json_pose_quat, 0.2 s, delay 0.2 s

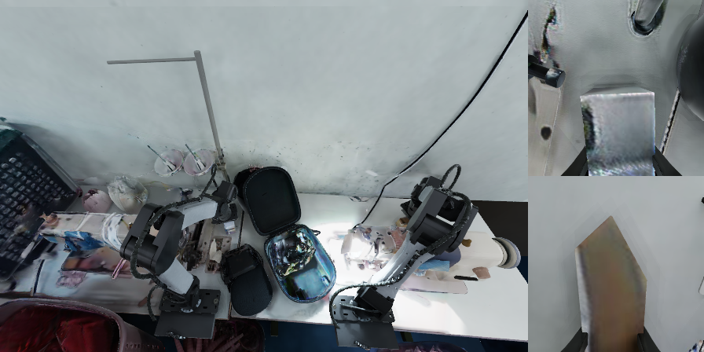R 334 -588 29, 10 -36 -93, -96 -28 0, 32. L 315 205 34, 36 2 -93, 25 -97 8, 43. Camera -130 22 830, 65 4 -76, 4 -100 -1
{"right": {"position": [0.334, -0.588, 0.029], "rotation": [0.116, 0.785, -0.589, 0.154], "gripper": 0.032}, "left": {"position": [0.315, 0.205, 0.034], "rotation": [0.016, 0.975, 0.131, 0.180], "gripper": 0.043}}

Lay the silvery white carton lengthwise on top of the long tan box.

{"right": {"position": [0.330, -0.595, 0.028], "rotation": [0.133, 0.769, -0.603, 0.165], "gripper": 0.066}, "left": {"position": [0.315, 0.206, 0.034], "gripper": 0.077}}
